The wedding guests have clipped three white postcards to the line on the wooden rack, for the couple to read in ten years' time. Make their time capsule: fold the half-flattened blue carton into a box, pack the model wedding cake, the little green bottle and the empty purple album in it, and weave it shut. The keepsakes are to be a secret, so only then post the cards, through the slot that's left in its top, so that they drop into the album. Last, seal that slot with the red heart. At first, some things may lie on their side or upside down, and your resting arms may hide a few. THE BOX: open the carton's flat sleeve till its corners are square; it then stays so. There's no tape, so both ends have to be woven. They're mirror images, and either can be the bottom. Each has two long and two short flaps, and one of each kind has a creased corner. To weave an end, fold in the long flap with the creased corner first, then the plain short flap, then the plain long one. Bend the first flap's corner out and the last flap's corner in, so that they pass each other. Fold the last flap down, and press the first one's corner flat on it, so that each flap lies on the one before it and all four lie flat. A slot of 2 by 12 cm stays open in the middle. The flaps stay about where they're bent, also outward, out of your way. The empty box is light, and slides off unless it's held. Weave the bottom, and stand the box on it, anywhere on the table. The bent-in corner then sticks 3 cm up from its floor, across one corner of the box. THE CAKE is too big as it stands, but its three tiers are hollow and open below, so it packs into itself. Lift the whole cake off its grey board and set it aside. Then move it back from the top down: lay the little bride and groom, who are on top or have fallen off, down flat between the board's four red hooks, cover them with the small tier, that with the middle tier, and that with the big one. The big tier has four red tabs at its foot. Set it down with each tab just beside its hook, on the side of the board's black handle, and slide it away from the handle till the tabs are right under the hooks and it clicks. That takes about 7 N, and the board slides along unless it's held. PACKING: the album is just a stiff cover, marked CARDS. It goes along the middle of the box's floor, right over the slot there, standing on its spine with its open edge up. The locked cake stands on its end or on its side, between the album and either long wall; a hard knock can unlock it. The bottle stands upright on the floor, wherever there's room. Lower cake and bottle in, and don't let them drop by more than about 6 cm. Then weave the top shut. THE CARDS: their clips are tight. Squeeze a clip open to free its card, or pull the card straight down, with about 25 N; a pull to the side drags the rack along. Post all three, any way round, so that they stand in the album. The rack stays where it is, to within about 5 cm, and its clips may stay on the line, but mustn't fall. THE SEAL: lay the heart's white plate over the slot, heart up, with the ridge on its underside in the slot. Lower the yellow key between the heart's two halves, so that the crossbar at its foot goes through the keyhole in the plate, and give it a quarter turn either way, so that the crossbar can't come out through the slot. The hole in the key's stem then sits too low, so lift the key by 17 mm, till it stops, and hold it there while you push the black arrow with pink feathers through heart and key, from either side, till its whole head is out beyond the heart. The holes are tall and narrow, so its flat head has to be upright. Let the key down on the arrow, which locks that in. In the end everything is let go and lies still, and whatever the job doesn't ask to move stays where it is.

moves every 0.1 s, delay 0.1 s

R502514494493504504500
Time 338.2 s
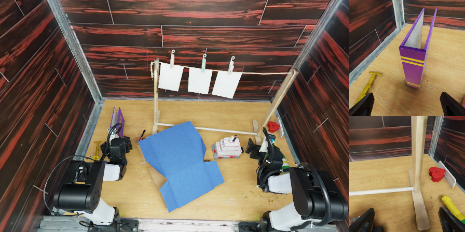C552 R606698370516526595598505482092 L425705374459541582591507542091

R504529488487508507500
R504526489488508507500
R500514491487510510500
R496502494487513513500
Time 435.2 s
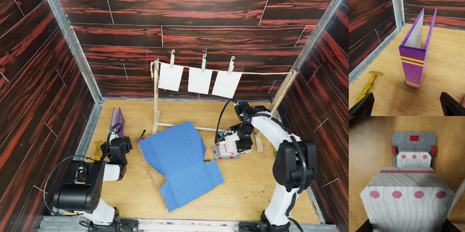C552 R577703364498600498496502600070 L425705374459541582591507541091

R497508511501500498490
R497511507499500498490
R497513505
R498512505
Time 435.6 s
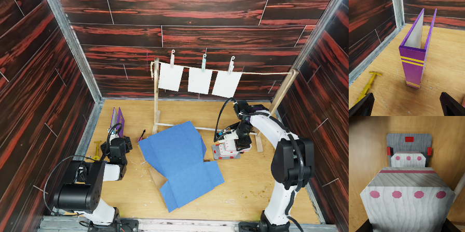C552 R577704366498600498496502600070 L425705374459541582591507541091

R498510505
R498507505
R498507504
R498507504
R498507505
R499506504
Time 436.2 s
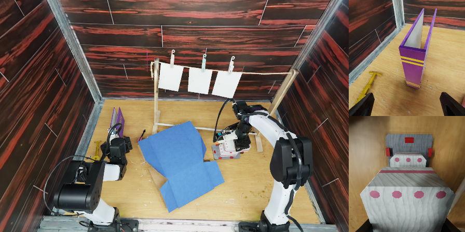C552 R576705366499600497495503600070 L425705374459541582591507541091

R500504503
R501501502
hold
hold
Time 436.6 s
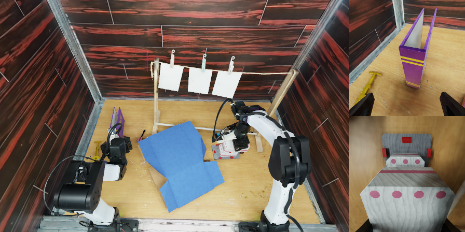C552 R576706367500600498496502600070 L425705374459541582591507541091

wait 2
R497501495495501499490
R494502490491501499490
R489504490489501499490
R488506489489501500490
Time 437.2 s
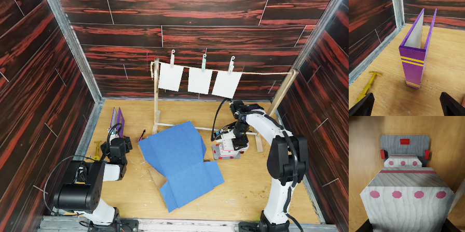C552 R574707367501600494496506600070 L425705374459541582591507541091

R490505490490501500490
R493505493492501501490
R494504495494501501490
R494505496496500501490
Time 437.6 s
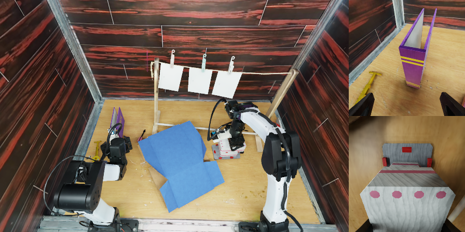C552 R572709368502599489497511599070 L425705374459541582591507541091

R494505497497499501490
R495504495497499501490
R497504494497500501490
R499503494497500501490
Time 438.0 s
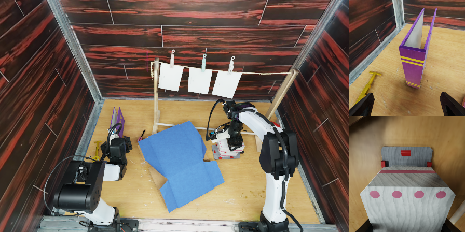C552 R571710368502599488496512599070 L425705374459541582591507541091

R499503495497500502490
R499503495497500502490
R499503495497500501490
R499503495497500501490
R499502494497500502490
R499502495497500502490
R499501495
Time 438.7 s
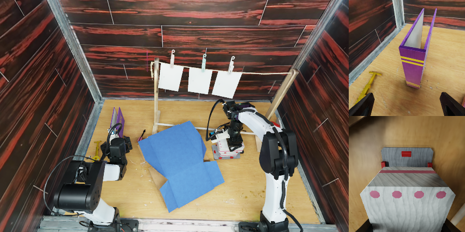C552 R570710368501599488496512599070 L425705374459541582591507541091

R500501495
R501501496
R501501497
R501501498
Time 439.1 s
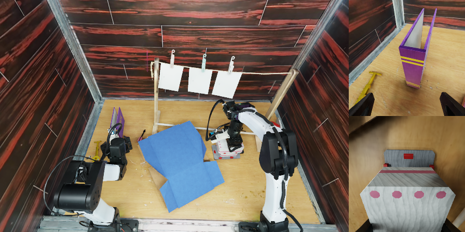C552 R570710367500599486496514599070 L425705374459541582591507541091

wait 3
R502501499
R503501499
R503501498
R503500498
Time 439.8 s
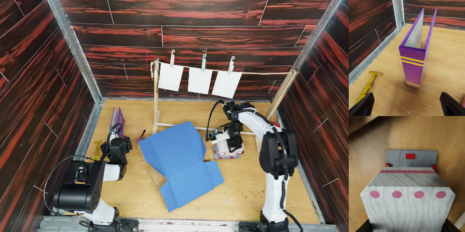C552 R570711366500599485496515599070 L425705374459541582591507541091

R502499499
R502498502
R501497503
R501497503
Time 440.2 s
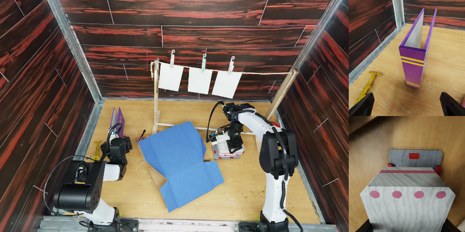C552 R571711365500599484496516599070 L425705374459541582591507541091

R501497503
R501497503
R500497503
R500497502
R500497502
R500497502
R500496502
R500496502
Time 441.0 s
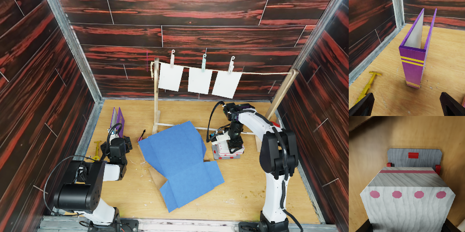C552 R571711365500599485496515599070 L425705374459541582591507541091

R500496501
R500496501
R500496501
R500497501
R500498501
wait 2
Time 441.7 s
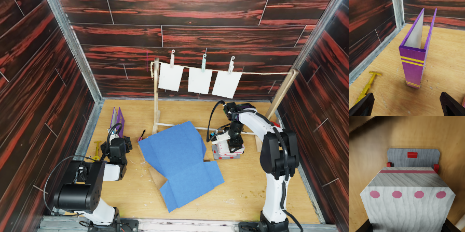C552 R571710366500599486496514599070 L425705374459541582591507541091

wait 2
R501500501
R501500502
R501500502
R500500502
R500500502
R500500502
R500501502
hold
R501502500
R501503499
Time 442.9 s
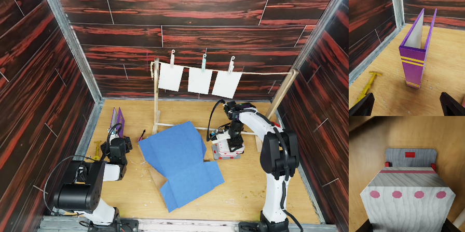C552 R571710367500599487496513599070 L425705374459541582591507541091

R501503499
R501503499
R500503498
R500503498
R500503498
R500503498
R500503498
R500503499
R500503499
R500502499
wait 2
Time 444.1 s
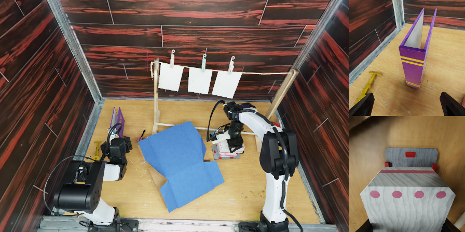C552 R571711366500599486496514599070 L425705374459541582591507541091

hold
R501508495499500499490
R502517491497500499490
R502522491
R501522496499500501490
R499521500
R498521500
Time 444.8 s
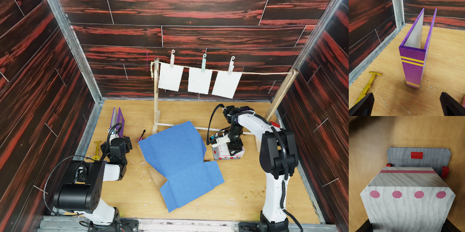C552 R572716364501598483496517598070 L425705374459541582591507541091

R498516501
R498510501
R498506501
R498506501
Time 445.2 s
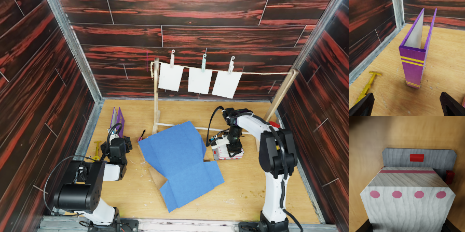C552 R572719363501598482496518598070 L425705374459541582591507541091

R498503505
R497500510
R497500513
R497500515
R500507509502499500490
R502513506
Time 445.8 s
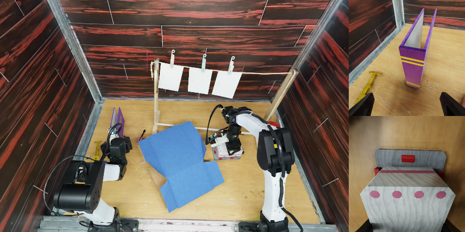C552 R571719366501598482496518598070 L425705374459541582591507541091

R502514505
R499510505506499500490
R496507504509499500490
R496508503510499500490
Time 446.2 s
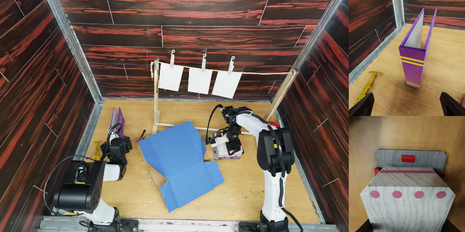C552 R571719366501599485496515599070 L425705374459541582591507541091

R498508505511500500490
R498506503510500501490
R497504501509500501490
R497504502506500501490
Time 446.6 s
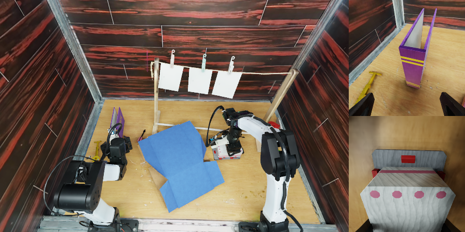C552 R571720366501600492495508600070 L425705374459541582591507541091

R498503502504501500490
R499503505503501501490
R499504508503501501490
R500504510503501502490
R499504509503501502490
R498504509503500502490
R497503509503500502490
R498504509503500502490
R498504509503500502490
R498504509503500502490
R498503508503500502490
R498503507
R498503507502500501514
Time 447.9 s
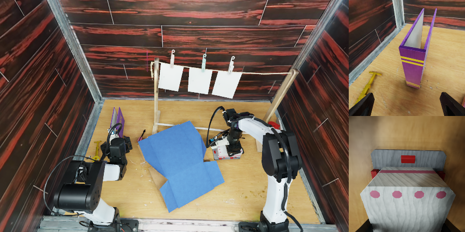C552 R571720366500600494495506600070 L425705374459541582591507541091

R498504507502500501514
R498503506502500501510
R498497502
R499497500
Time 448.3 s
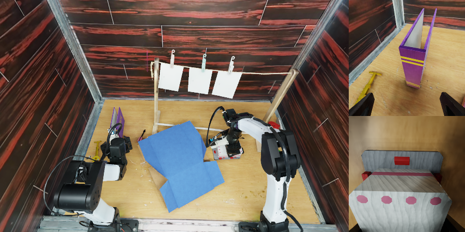C552 R571722368500600495495505600082 L425705374459541582591507541091

R499497500
R499497500
R499497500
R499497500
R499497500
R499497500
R500488494498500500500
R502479488495500499500
R502468492497505500500
R503459496498510501500
R506462498499517502500
R509468500499522502500
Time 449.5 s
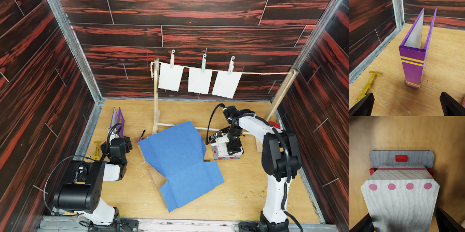C552 R571714369498600495500505600082 L425705374459541582591507541091

R512479497497526502493
R513485496496528502493
R513488496496529502487
R513489498497530502487
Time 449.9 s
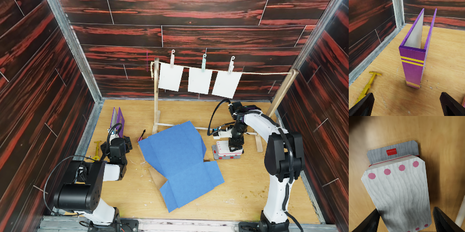C552 R574711369493600493524508597072 L425705374459541582591507541091

R513489500497530502487
R513490502498530502487
R513490502498530502487
R513492502498530502487
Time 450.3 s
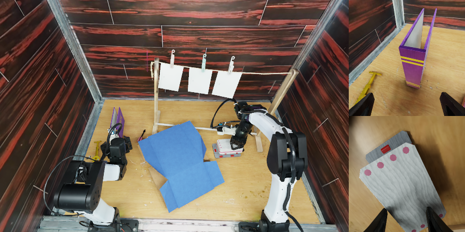C552 R578710369489599492549513586051 L425705374459541582591507541091

R512492502498530502487
R512493501498530502487
R510494498497530502487
R508495496497530503487
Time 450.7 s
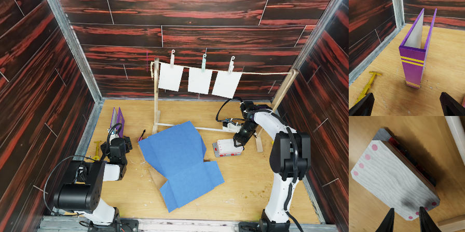C552 R582710371485599495571515569031 L425705374459541582591507541091

R508496493496530503487
R508496492496530503487
R508495493496530503488
R508495494496529503490
